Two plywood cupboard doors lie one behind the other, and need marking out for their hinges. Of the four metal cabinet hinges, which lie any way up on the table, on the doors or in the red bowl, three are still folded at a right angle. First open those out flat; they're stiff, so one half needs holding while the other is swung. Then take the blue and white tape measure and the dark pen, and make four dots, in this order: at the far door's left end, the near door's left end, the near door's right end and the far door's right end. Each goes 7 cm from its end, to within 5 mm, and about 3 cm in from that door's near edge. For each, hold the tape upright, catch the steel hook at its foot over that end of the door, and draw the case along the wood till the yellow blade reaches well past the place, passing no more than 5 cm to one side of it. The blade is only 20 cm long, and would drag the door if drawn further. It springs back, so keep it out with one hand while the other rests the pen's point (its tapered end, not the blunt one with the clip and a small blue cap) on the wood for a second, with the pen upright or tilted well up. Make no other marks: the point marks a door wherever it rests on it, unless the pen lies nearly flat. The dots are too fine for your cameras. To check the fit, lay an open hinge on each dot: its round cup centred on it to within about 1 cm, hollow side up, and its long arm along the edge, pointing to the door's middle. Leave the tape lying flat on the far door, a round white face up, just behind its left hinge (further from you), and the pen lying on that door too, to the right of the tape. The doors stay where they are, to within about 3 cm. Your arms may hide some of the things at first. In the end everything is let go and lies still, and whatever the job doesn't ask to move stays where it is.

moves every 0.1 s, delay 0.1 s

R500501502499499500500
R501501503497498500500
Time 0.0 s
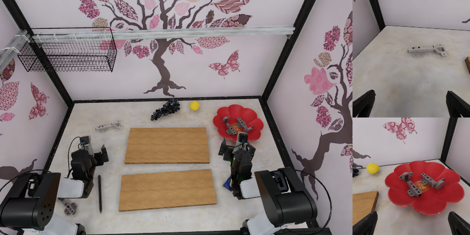C551 R561697378514523596599505485094 L401707374479536591598506520094

R502502508493496499500
R503501513491493499500
R502499520487489499500
R501501523483485498500
R499506522479483498500
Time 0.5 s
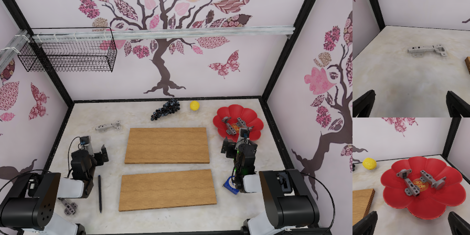C551 R564698383510532594599503488094 L401707374479536591598506520094

R497511519477482498500
R496516516475481498500
R496521514474481498500
R497524513473481499500
R497523511473481499500
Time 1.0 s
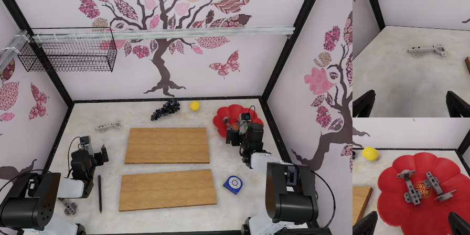C551 R567697393498550587600500503094 L401707374479536591598506520094

R497520510474481499460
R497518508474482499460
R495516500480486500468
R496516498481487501489
R496515496482488501494
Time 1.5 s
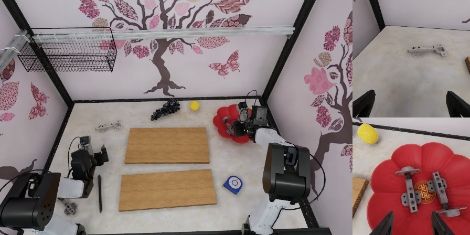C551 R568702403485572568598500522048 L401707374479536591598506520094

R498512502483489501500
R498508500486490501500
R497507497487491501500
R497508496488492501500
R497508498488492501500
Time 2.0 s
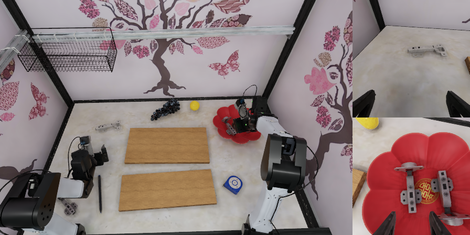C551 R569704406480581555595503531045 L401707374479536591598506520094

R498506498490493502500
R498505497491494502500
R498505496492494502500
R497504495493495502500
R496504495495496502500
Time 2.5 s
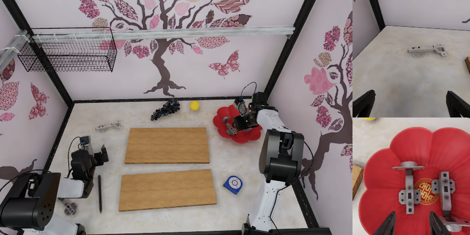C551 R569706408478586547593505536045 L401707374479536591598506520094

R496503494496497502500
R496502495497498503500
R496501497497498503500
R497501497498498503500
R498501498
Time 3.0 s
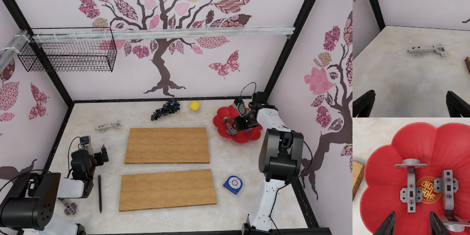C551 R569706407476587543592506538045 L401707374479536591598506520094

R498501498
hold
hold
hold
hold
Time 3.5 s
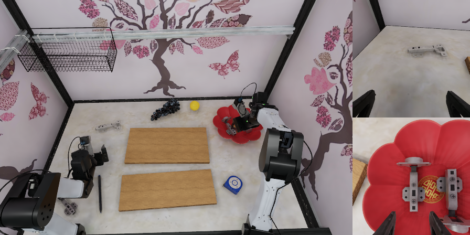C551 R568707406474587542592509539045 L401707374479536591598506520094

hold
R500502502 L503500500
R500505503 L505499499
R498514505501501500500 L511498498501501499500
R497520507503501500500 L517496496502502498500
R496527510503501500500 L523494494503503497500
R495533509 L526492493504502497500
R494531510 L528491494504502497500
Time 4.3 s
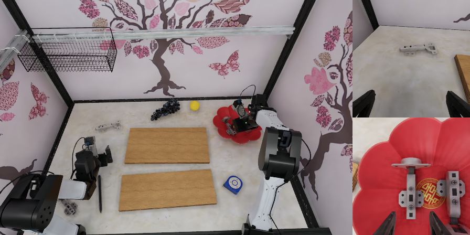C551 R569712408474587543592508539045 L408706373484536592599504515094

R492526508502501500500 L528490494504501497500
R492517506 L526490494505501496500
R493511504 L525490493505500496500
R495507503 L523492493504500496500
R496507500 L523490494505500496500
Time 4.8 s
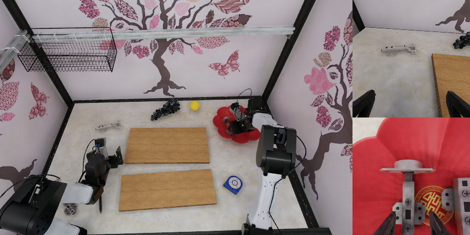C551 R567719411474586545592507539045 L422704371493533594600500508094

R496508498 L523488494505500496500
R496508498 L524488494506500496500
R496508497 L525487495506500496500
R497507497 L525486496506500496500
R499505498499501500460 L525486497506500495500
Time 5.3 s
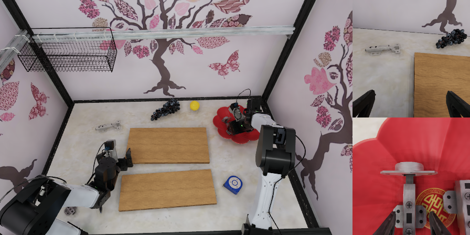C551 R566720411474585545592508539045 L434703368499531595600497502094

R501502500499501499460 L526485498506500495500
R502500500500501499477 L528483500507500495500
R502500500500500499486 L529484500507500495500
R502498500500500499486 L528486500506500495500
R502495500500500499486 L528487500506500495500
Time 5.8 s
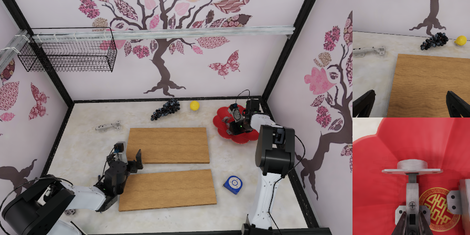C551 R566720411474586545592508538016 L447700365506526596600493496094

R502484500 L528486500506500495500
R502473500 L529487499506501495500
R500459498 L527487499505501495460
R498445499501498499490 L526487499505500495460
R497443501503498500490 L519489501504499495467
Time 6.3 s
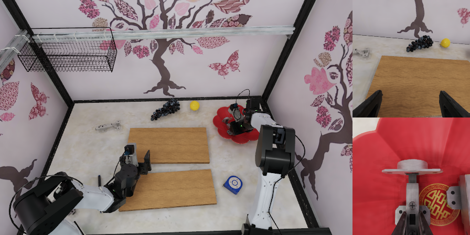C551 R566719409475588541592509537016 L459697364512522597599490490065

R489438495504494499490 L521489500505500495487
R481437487504490498490 L523490500505500495493
R482446488504490498490 L519491500504500496500
R477453484504487497490 L519490500504500496500
R473460479504485497490 L518489500504500496500
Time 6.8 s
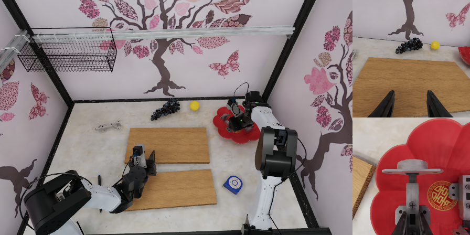C551 R562708406473589537590509543016 L468696362516518597598487486042

R472465476503484497490 L519491500504500496500
R468467471502482497490 L522491499503501496500
R467470469502481496490 L521491499503501496500
R472474471502483497490 L518491500503500497500
R471475469501482497490 L519493500503500497500
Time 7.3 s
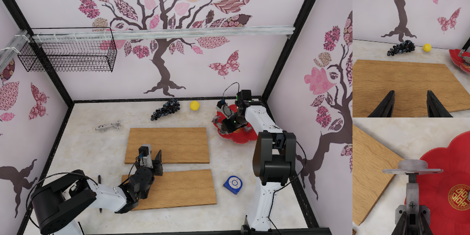C551 R550703398470591530580507559016 L476693361520515597597484482042

R470474469501481497490 L520494499503500497500
R470474468501481496490 L521493499503501497500
R467474466501481496490 L522492498504501496500
R468475464501481496490 L521491499504501496500
R470476465500481497490 L521492499504501497500
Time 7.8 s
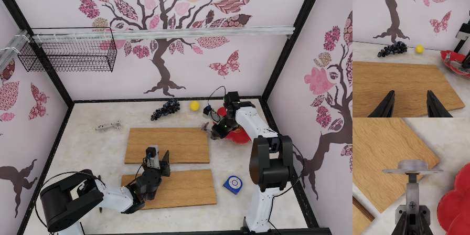C551 R537700387469593521566505575016 L484692360524512596596482479042

R471476465500481497490 L522492498503501497500
R472477465500482497490 L522492498504501497500
R474477467500483497490 L520493498503501498500
R482478474501487499490 L514495500503500499500
R486479477501489499490 L511495501502500499500
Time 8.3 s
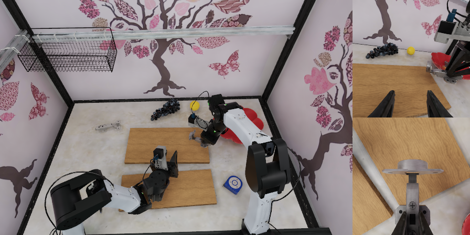C551 R524698376470595511548505588016 L492690359528508596594479475042

R489479480501490499490 L511496501
R489479481501491499490 L511496500502500499500
R489478482502491500490 L511497499
R492477486502493501490 L508499500502500500500
R493476489503494501490 L507499500
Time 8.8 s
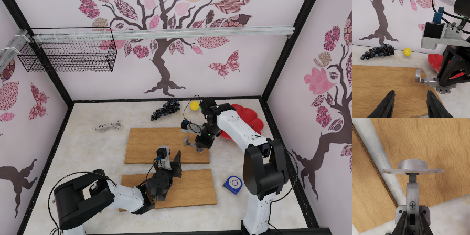C551 R519698370472596505539506592016 L496689359529506596594478473042

R494476490503494501490 L507498500
R493475491504494501490 L508497500
R493475491504494502490 L508497500502500500500
R494474493504495502490 L506498501
R496474494504496502490 L504500501
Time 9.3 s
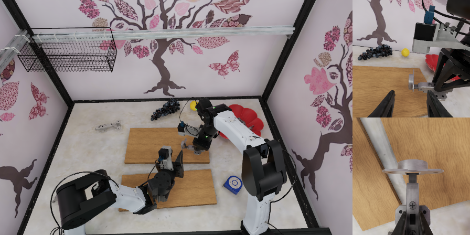C551 R517698367473596502534507594016 L498688358529505595593477472042

R498474496504497503490 L504499501
R499475497505497503490 L504499501
R499476497505497503490 L504499501
R499476497505498503490 L503499501
R499476497504498503490
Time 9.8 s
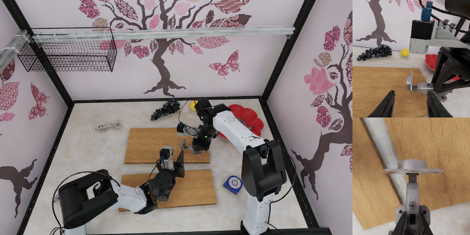C551 R516697366473596502533507594016 L498688358529505595593478472042

R499479498504498502490
R499487499502498502490
R499496499
R499502498
R499502499
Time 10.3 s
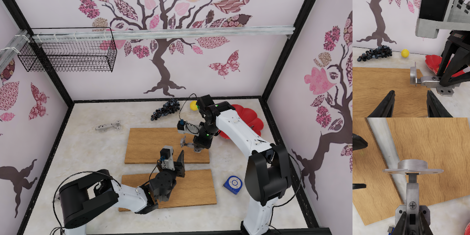C551 R516691366471596506531503595016 L499688359529504596594478473042

R498502500
R498502500
R499502501
R499502501
R499502501
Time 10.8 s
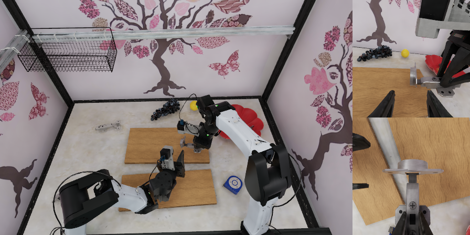C551 R516691366471596506530504595016 L499688359529504596594478473042

R500502501
R500502501
R500502501
R500502501
R500502501
R500502501
R500502500
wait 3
L501501501
L502502502500501499500
L504503507
